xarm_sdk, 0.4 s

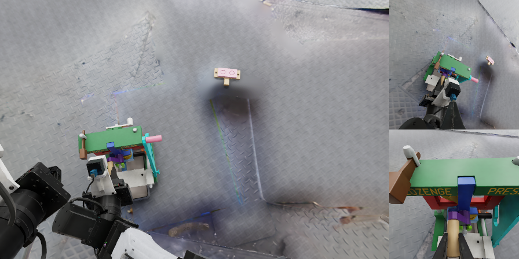R 363 101 200, 86 -6 -51, -10 -99 -4, 14. L 323 138 427, 66 -16 -73, 22 -89 39, 0. Camera 165 -64 875, 34 -10 -93, -29 -96 0
right.set_servo_cartesian([363.2, 101.4, 199.8, -175.0, -59.4, -9.8])
right.set_gripper_position(127)
left.set_servo_cartesian([323.1, 137.5, 427.5, 152.0, -34.0, 30.3])
left.set_gripper_position(0)

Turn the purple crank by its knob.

right.set_servo_cartesian([362.1, 86.5, 200.0, -179.9, -59.9, -7.2])
right.set_gripper_position(79)
left.set_servo_cartesian([323.1, 137.6, 427.7, 152.0, -34.0, 30.3])
